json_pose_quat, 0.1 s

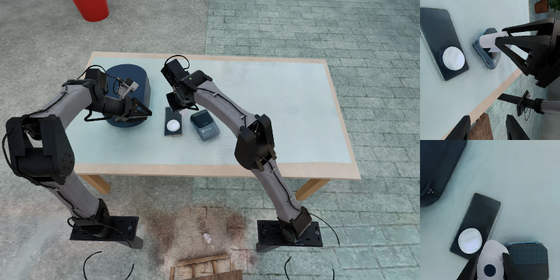R 441 84 139, 45 23 -86, 46 -89 1, 27. L 359 198 168, 17 -81 -57, -19 -59 78, 40. Camera -132 -27 843, 51 -1 -86, 2 -100 2
{"right": {"position": [0.441, 0.084, 0.139], "rotation": [0.060, -0.937, -0.229, -0.257], "gripper": 0.027}, "left": {"position": [0.359, 0.198, 0.168], "rotation": [0.449, 0.884, -0.045, 0.117], "gripper": 0.040}}

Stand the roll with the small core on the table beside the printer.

{"right": {"position": [0.463, 0.061, 0.137], "rotation": [0.061, -0.939, -0.241, -0.239], "gripper": 0.022}, "left": {"rotation": [0.449, 0.885, -0.045, 0.117]}}
